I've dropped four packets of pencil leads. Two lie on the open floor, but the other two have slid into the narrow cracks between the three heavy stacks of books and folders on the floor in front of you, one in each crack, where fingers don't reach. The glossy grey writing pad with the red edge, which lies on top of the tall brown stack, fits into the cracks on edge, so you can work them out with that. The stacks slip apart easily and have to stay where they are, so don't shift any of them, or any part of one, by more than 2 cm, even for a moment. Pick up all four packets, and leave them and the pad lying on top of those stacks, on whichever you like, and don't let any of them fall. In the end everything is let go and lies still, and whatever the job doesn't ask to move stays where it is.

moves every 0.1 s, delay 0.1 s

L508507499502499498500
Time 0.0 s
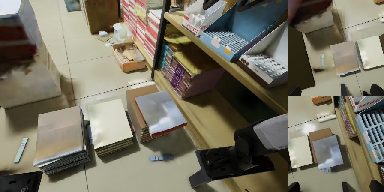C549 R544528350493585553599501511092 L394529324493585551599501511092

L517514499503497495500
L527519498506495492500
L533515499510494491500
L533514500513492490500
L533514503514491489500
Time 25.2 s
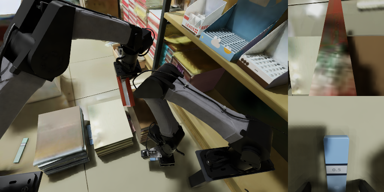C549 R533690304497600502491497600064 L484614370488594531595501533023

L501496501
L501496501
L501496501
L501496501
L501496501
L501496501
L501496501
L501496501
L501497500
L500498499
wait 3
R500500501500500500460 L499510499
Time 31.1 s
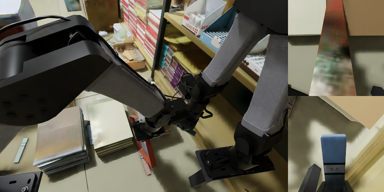C549 R547639324498600504557498582021 L507631312494596526594497534023

L491449493
L490447495
L490448497
L491453497498501502490
L490459497498501502490
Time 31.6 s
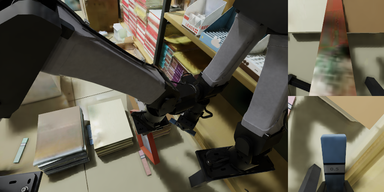C549 R547639324498600504557498582021 L507616311495597526594496534023

L490465498498501502490
L490469498498501502490
L490476498498501502490
L489478499498501502490
L489479499
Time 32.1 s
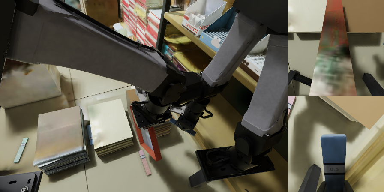C549 R547639324498600504557498582021 L507607311494597525594496534023

L490478499
L491477500
L492476499
L492477499
L491479499
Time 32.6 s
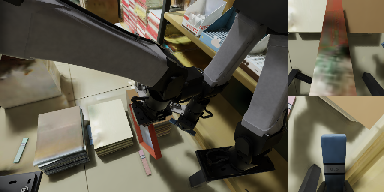C549 R547639324498600504557498582021 L506604311494597525594497535023

L491482499
L490485499
L491487498
L492487498
L492487498
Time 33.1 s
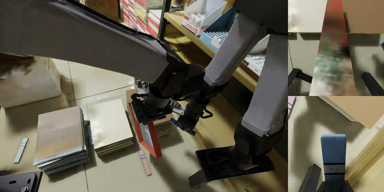C549 R547639324498600504557498582021 L506602312494597525594497535023

L492487498
L493489498
L495493498
L497499498
L498503498
